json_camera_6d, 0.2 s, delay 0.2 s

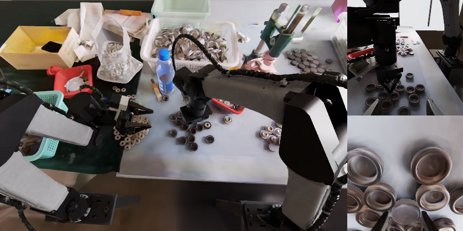R 81 24 587, 2 48 88, 94 -31 14, 37. L -81 10 470, 100 3 -4, -4 87 -49, 51. Camera 550, -2 -47 -88
{"right": {"position": [0.081, 0.024, 0.587], "rotation": [-0.335, -0.824, 0.457, 0.942, -0.305, 0.140], "gripper": 0.037}, "left": {"position": [-0.081, 0.010, 0.470], "rotation": [-0.021, -0.488, -0.873, -0.044, 0.872, -0.487], "gripper": 0.051}}

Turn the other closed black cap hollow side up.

{"right": {"position": [0.083, 0.028, 0.591], "rotation": [-0.338, -0.823, 0.457, 0.941, -0.308, 0.141], "gripper": 0.036}, "left": {"position": [-0.081, 0.010, 0.470], "rotation": [-0.022, -0.485, -0.874, -0.044, 0.874, -0.484], "gripper": 0.052}}
